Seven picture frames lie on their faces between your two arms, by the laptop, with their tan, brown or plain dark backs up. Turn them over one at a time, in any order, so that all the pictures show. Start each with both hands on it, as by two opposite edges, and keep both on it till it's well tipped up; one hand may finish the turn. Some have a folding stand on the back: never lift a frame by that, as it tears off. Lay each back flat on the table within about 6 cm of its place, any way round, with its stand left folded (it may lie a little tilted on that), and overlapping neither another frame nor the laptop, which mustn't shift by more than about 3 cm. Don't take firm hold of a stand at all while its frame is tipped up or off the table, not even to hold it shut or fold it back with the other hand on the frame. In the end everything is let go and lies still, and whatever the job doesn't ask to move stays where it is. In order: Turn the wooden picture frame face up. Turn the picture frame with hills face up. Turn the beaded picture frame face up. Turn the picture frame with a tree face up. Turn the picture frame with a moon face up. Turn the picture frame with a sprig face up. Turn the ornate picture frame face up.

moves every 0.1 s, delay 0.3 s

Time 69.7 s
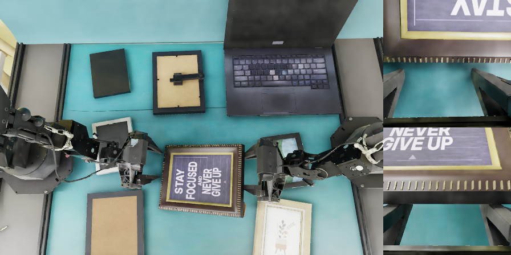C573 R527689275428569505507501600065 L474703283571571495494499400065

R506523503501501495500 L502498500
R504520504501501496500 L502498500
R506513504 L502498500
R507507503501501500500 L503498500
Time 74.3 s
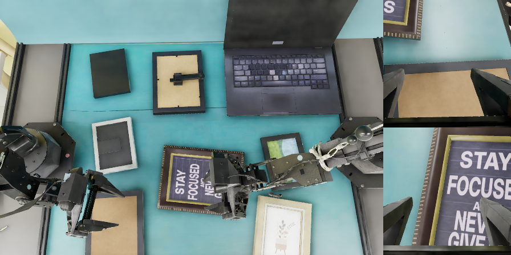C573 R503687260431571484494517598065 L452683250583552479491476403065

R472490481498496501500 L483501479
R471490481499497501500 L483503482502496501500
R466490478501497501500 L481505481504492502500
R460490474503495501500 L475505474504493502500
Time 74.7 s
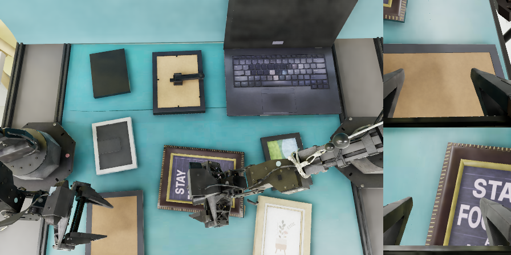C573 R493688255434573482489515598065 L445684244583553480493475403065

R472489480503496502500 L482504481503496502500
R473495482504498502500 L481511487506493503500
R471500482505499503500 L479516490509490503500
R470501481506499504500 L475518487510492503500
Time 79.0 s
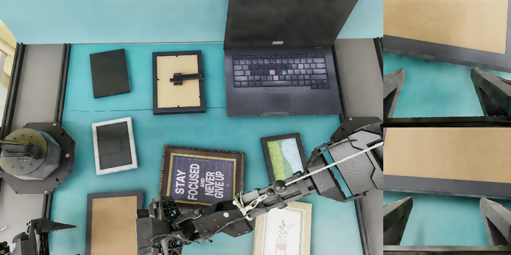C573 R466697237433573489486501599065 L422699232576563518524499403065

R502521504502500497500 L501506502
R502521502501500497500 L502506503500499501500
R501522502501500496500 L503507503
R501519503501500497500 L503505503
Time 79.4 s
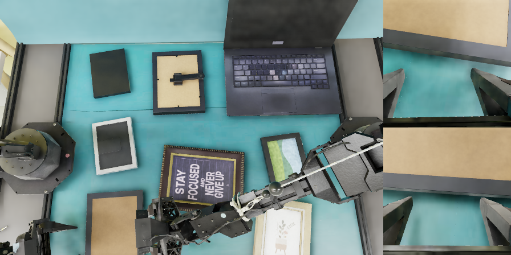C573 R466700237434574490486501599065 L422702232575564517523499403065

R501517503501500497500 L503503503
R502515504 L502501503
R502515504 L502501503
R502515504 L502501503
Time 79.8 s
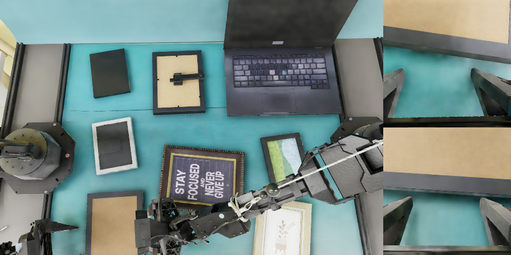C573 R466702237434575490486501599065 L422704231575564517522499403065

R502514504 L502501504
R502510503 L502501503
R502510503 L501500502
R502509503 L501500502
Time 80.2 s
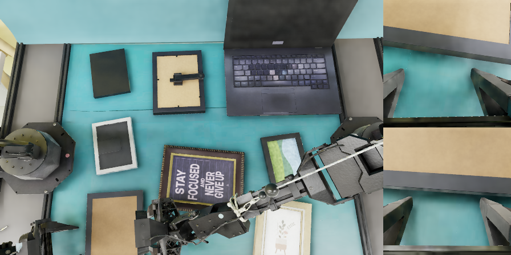C573 R466703237435575490485501599065 L422704232575564517523499403065

R503509504 L501500502
R503508503
R503508503
R503508503
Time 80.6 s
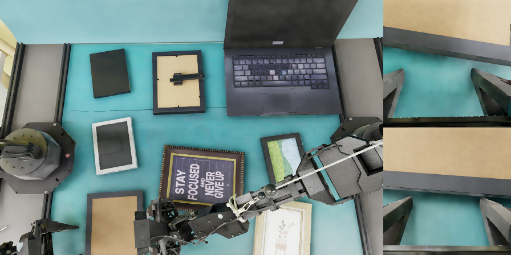C573 R465703237435575490485501599065 L422704232574564517524499403065

R503508503
R503508503
R503508503
R503508503
R503508503
R503508503
R502506503 L500500499
R500503502 L501500499499500501500
R498503502 L503499500
R497503502 L504499500
R497503502 L505499500
R498503503 L505499499
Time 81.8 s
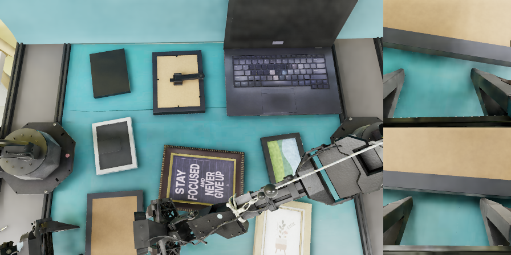C573 R465703237435576490485500599065 L422704232574565517524499403065

R498503503 L504499498
R498503503 L505499498
R497503505 L506499500
R496503505 L508499501
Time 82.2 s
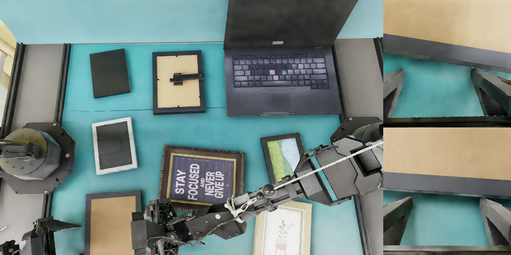C573 R464703236436576490485500599065 L423704232574565517524499403065

R496502507 L508499502
R496501507 L508499502
R497501506 L507499503
R497502507 L507499503
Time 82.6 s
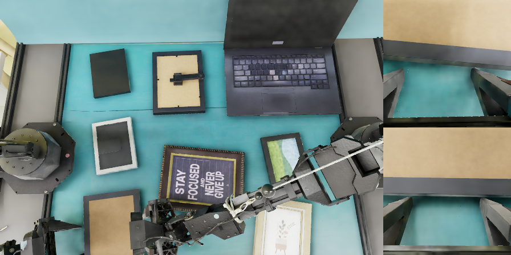C573 R464703236436576490485500599065 L424704232574565516522498403065

R497503507 L507499503
R497501507 L507499503
R497502507 L507499503
R497502507 L507499503
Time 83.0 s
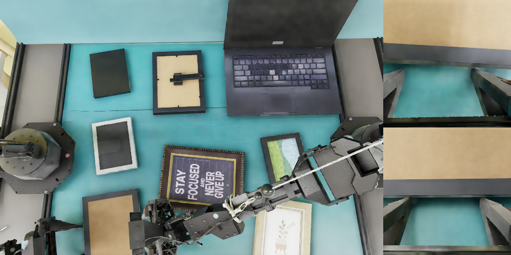C573 R464703236436576490484500599065 L424704232574566515522498402065

R497502507 L507499503
R498502507 L507499503
R497502507 L507499503
R497502507 L507499503
R497502507 L507499503
R497502507 L507499503
R497502507 L507499503
R495499508 L510498505
R494497509500501501500 L512496506500498499500
R494497508 L514492506494497498500
R494497508 L515488506489497497500
R495498508 L515486506483496496500
R494498508 L515486505480496496500
R494498508 L516486506481498496500
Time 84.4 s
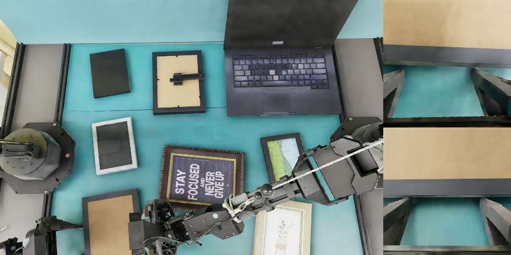C573 R464703236437577490484500599065 L424703232574567511520494402065

R494497508 L517486506483500497500
R495497507 L515487506490505496500
R496498506 L513488504496510495500
R497498506 L509488504500512494500
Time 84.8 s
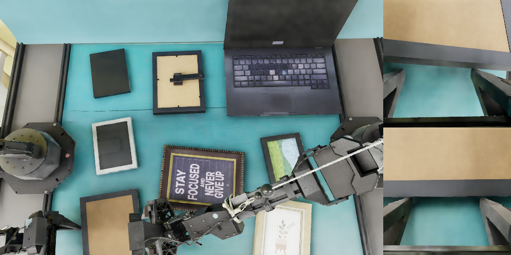C573 R464703236437577490483499599065 L425699231574566493518471406065

R497499506 L505487503502513493500
R497499505 L504488502504512489500
R498499505 L505488501505511485500
R499500504 L507486499504507486500
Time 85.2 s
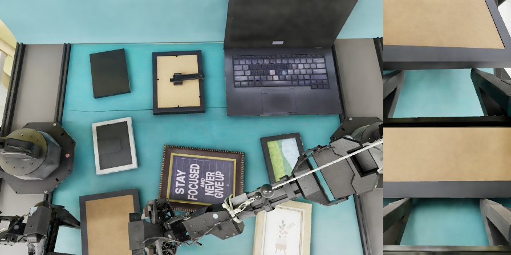C573 R463703236437577490484500599065 L427696232575563480505464407065

R499500503 L507486496502503489500
R500500503 L506487495501502491500
R500500503 L503491495501502494500
R500500503 L503493496502502496500
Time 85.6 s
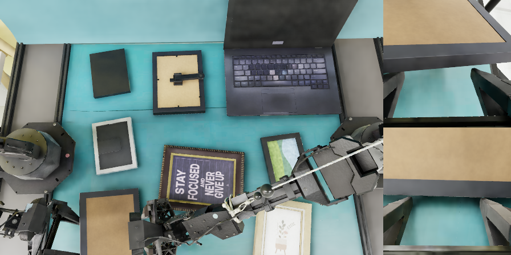C573 R463703237436576490484500599065 L428692233581554475493467406065

R500500502 L503493496502502498500
R501500502 L504490496
R501501502 L505489496501501498500
L505490497
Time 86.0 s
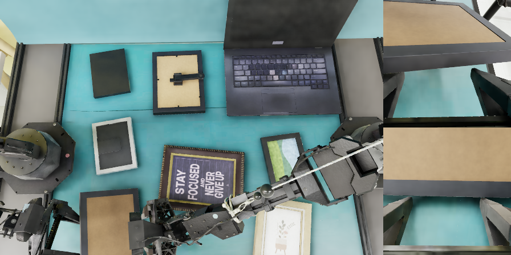C573 R463703237436576490485500599065 L430690234583550475490469405065

R501500502 L504493496
R501500502 L502495495
R501500502 L501496495
L500496494
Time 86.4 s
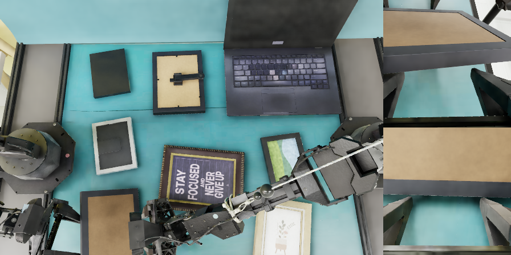C573 R463703237435576490485500599065 L431687234583550476490471405065

L500497494
L500497494
L500497495
L500497496
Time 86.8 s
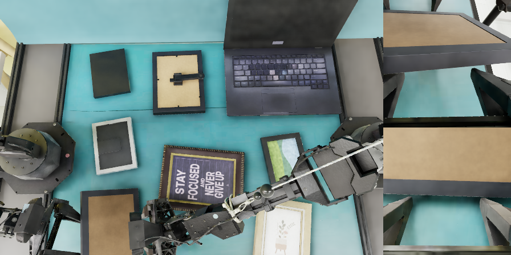C573 R463703237435576490485500599065 L432687234583550476491471405065

L500498497
L500499498
hold
hold
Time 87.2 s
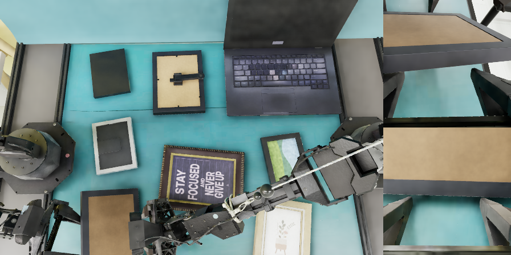C573 R463703237435576490485500599065 L432687233584549476489471405065

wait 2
R500496502 L502495501501498499500
R499493501500501501500 L504490503503496497500
R490491500500501504500 L505485504506493496500
R482489499499501506500 L505483503508490495500
R473487497499500509500 L500485502509489496500
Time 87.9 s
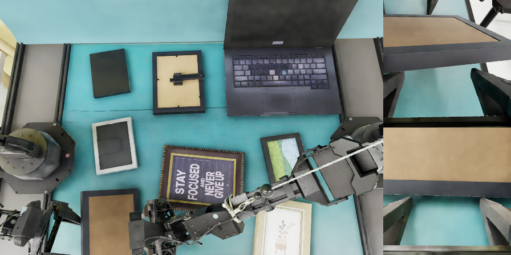C573 R463703237435576490485500599065 L432686233584548477489472404065

R469486495499500511500 L495488502509488497500
R466486494498499512500 L489492501510489498500
R464485492498499513500 L487494500511489498500
R461483493498499515500 L484495499509491499500
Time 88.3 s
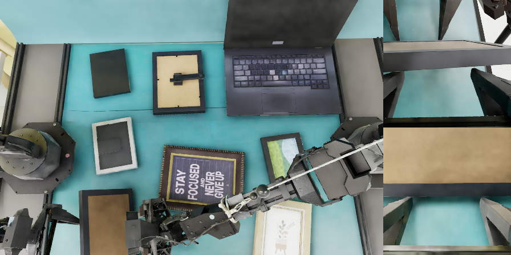C573 R458703237432572491486500599065 L434680234589545492499482402065

R461482493498499515500 L482495498508492500500
R462484493498499515500 L480496498505495501500
R462483493498499516500 L480496498503497501500
R467483493498499515500 L482497498
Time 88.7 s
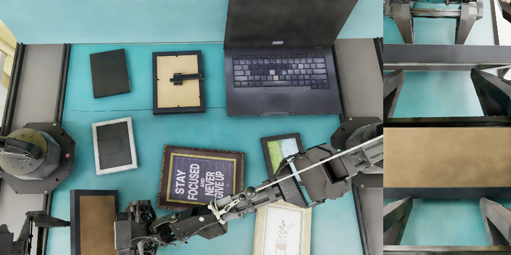C573 R447702235423563489486500599065 L429677234590543508511494401065

R472483493499500514500 L484498498
R488473496499499509500 L490500499
R504462497500498504500 L494501499
R513451498 L497502499
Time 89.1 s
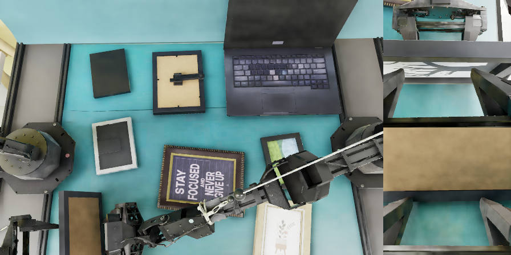C573 R436702234415551488486500599065 L423675233589543513515497401065

R515436499499499503500 L498502499
R513435496499499504500 L498502499
R514438496499499503500 L499502499
R516439495499499503500 L501502500
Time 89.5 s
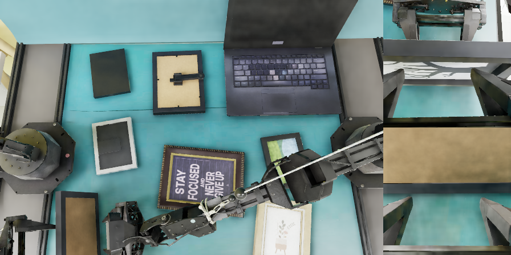C573 R438698235415550488486500599065 L422675233589543513516497401065

R515442495500499503500 L502502500
R509455494500499504500 L503501500
R504468491500499504500 L505501501
R502475490500498504500 L506501501
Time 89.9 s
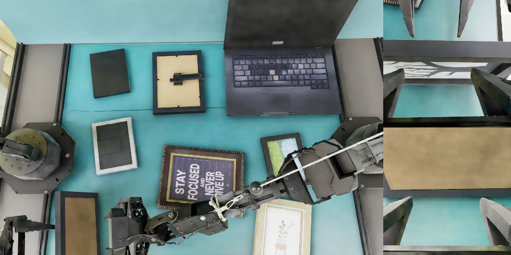C573 R444685237415551488487500599065 L422675232589543513515498401065

R501476491499498504500 L507501502
R500474490499498504500 L516501504
R500474490499499504500 L525501506
R500478492499499503500 L533500508
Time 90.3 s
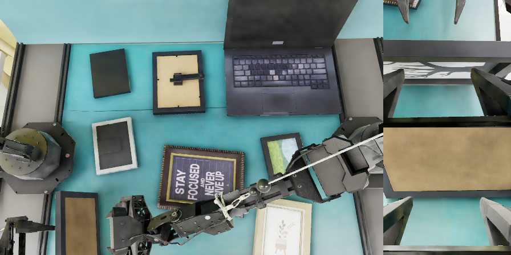C573 R445682237415551489487499599065 L422675232589543512514497401065

R500486494 L535499508
R498491498 L530499507
R498495501 L525499506500499500500
R499498501 L502507503500500503500
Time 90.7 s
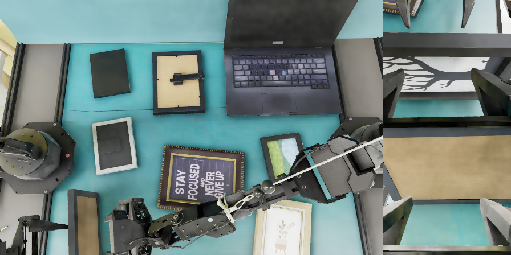C573 R446677235414549488486500599065 L432676233589543513515498401065

L481514500499501505500
L473517498499501505500
L475526499499501507500
L481534500499500509500
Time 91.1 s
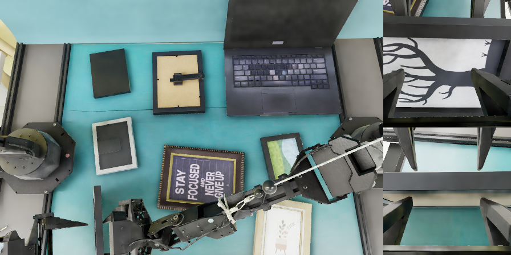C573 R446676235414549487486501599065 L436677234588545514516498401065

L483538500499500510500
L491541502499500512500
L498542503499500516500
L503538505499499515500
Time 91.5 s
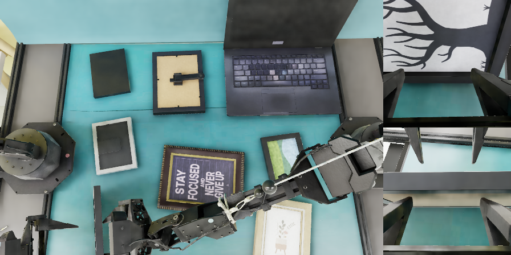C573 R445676235413549487486500599065 L427686233584553511515498401065

R506503501501500498500 L512529507499498512500
R512507501501500495500 L517522508500498509500
R515512502501500493500 L516513508500498505500
R516516502501500492500 L511507507
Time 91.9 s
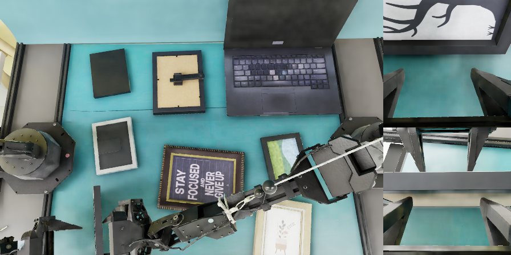C573 R445675235413549488486500599065 L426699231574566509514498401065

R521524502501500491500 L505503506
R526528502501500489500 L502502506
R530533501501500488500 L502502506
R531534501501500488500 L502502506
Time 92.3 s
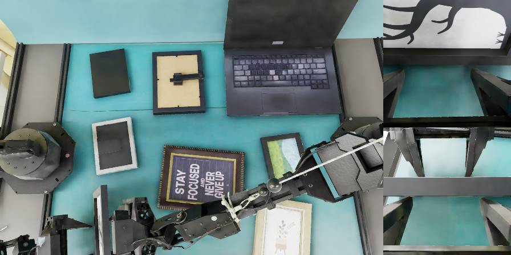C573 R449677236416554488486500599065 L430703232570570509515498401065

R530536501501500488500 L501502506
R528537501502499489500 L501501505
R524537502502500489500 L501501504
R521536501502500490500 L501500502
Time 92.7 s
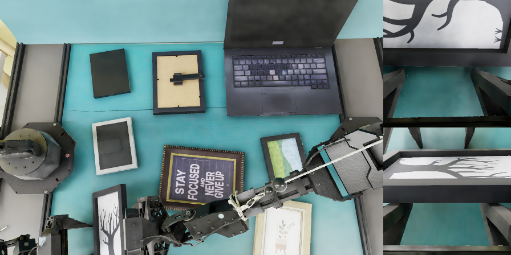C573 R458686237424564489486500599065 L431703232570570509515498401065

R516530500501500492500
R513531500501500494500
R511532501501500494500
R511532500501500495500
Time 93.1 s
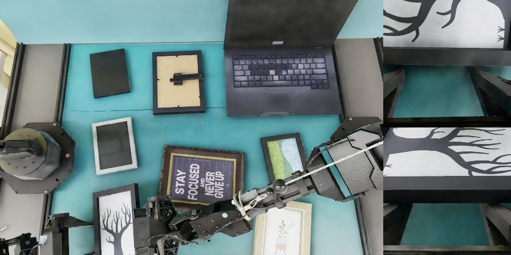C573 R464694238430571490486500599065 L431703233570571510515499401065

R513530501501500495500
R514525501501499495500 L501500500
R515522501501499495500
R515519501500500496500
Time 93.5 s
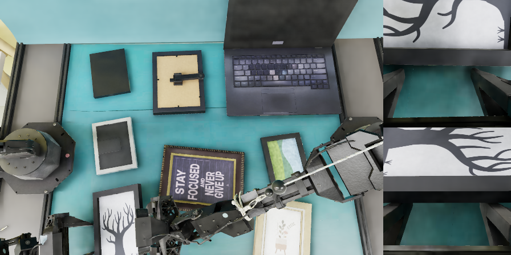C573 R466697238431572491486500599065 L431703233570571510516499401065

R512514500500500497500
R511509500 L499500500
R511504500 L498500499
R510502500 L497500500
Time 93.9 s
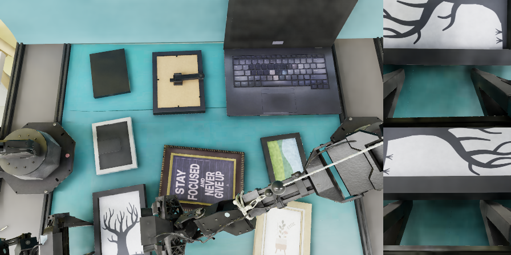C573 R469701239434575491486500599065 L431703233570571510516499401065

R508503500 L498500499
R507507500 L498500499
R507510500
R507510499
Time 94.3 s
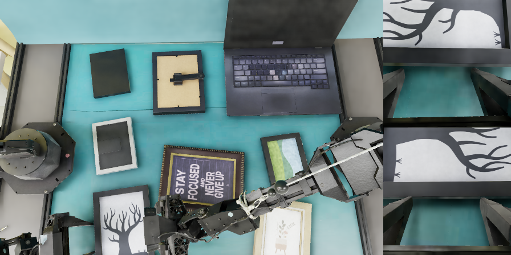C573 R470700239434574491486500599065 L431703234570571510516499401065

R507511500500500497500
R507510499
R505509499
R504507499
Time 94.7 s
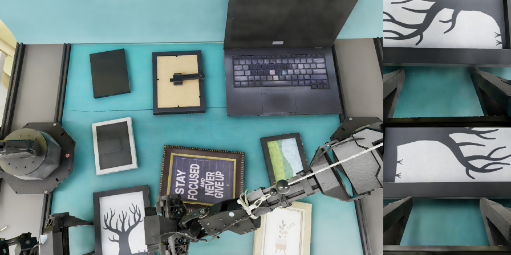C573 R471700239434574490486500599065 L431703234570571511516499401065

R502505500
R501504501
R501503501
R501503501
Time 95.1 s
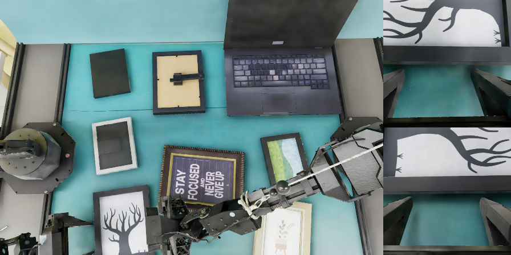C573 R472701239435575490486501599065 L431703234570571510516499401065

R500503501
R500503501
R500503501
R500503501
R500503501
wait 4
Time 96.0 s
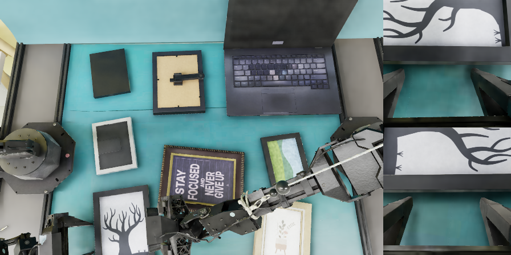C573 R472702239435575490486501599065 L431703234570571510516499401065

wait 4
R501492500 L498492501
R502486500 L495483499
R504474500500500502500 L493473498499501496500
R503462500499501504500 L493467497499501494500
R500459506499501504500 L505466502492503495500
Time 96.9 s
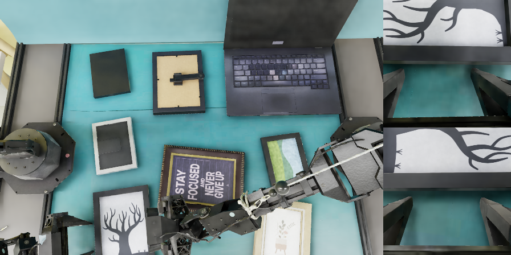C573 R472702239436576491485500599065 L430701234570571512516500401065

R497464512500501503500 L517467507484505497500
R497475511 L516478507487503498500
R495479518499502501500 L517483514486504499500
R495480522499502500500 L517483518483507499500
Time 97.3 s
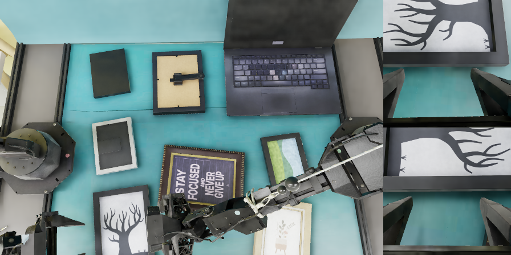C573 R473694240434575491486499599065 L429692234574567506513494401065

R494480527 L518485528480507500500
R493483531498502500500 L516490534480507500500
R495485521 L509495523487505500500
R496487524498502500500 L506497524488503499500
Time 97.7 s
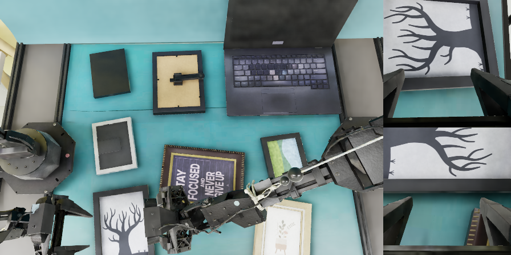C573 R472691246436576492486499599065 L436684242575565485506472404065

R495487528498501501500 L503497528486503499500
R496487524 L505498527488501499500
R495488533497502501500 L504499528492498499500
R496487536497502501500 L503499530494498499500
